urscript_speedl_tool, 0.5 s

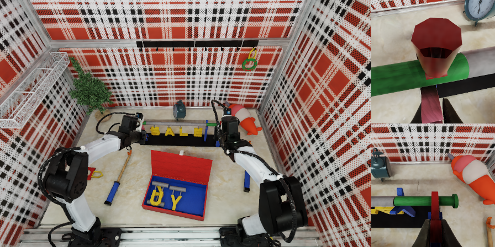R 183 693 559, 2 53 85, 100 0 -3, 12. L -233 783 584, 15 74 65, 98 0 -22, 20. Camera 882, 0 76 65, 100 0 0

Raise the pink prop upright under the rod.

speedl(in_tool([-0.014, -0.003, -0.018, -0.01, 0.00, 0.00]), a=5) # right
rq_move(241) # right
speedl(in_tool([0.001, 0.000, 0.001, 0.00, 0.00, 0.00]), a=5) # left
rq_move(199) # left
